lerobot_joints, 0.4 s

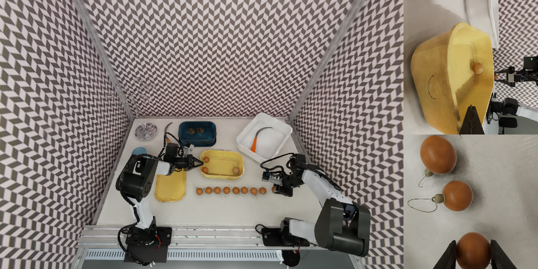R joints -12 74 42 -55 -15 -82, 204 -305 54, 9 24 -97, 94 -34 1, 35. L joints -13 106 43 24 60 -41, 336 74 76, 16 -94 -32, -17 -34 92, 0. Camera -111 64 882, 63 1 -78, 1 -100 0
{"right_j1.pos": -11.8, "right_j2.pos": 73.9, "right_j3.pos": 42.1, "right_j4.pos": -54.9, "right_j5.pos": -14.8, "right_j6.pos": -81.8, "right_grip.pos": 38, "left_j1.pos": -13.5, "left_j2.pos": 106.5, "left_j3.pos": 43.3, "left_j4.pos": 24.1, "left_j5.pos": 60.4, "left_j6.pos": -41.0, "left_grip.pos": 0}

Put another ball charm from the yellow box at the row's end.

{"right_j1.pos": -10.2, "right_j2.pos": 76.1, "right_j3.pos": 39.4, "right_j4.pos": -49.9, "right_j5.pos": -15.7, "right_j6.pos": -80.0, "right_grip.pos": 32, "left_j1.pos": -13.5, "left_j2.pos": 106.6, "left_j3.pos": 42.7, "left_j4.pos": 22.4, "left_j5.pos": 59.1, "left_j6.pos": -40.8, "left_grip.pos": 0}
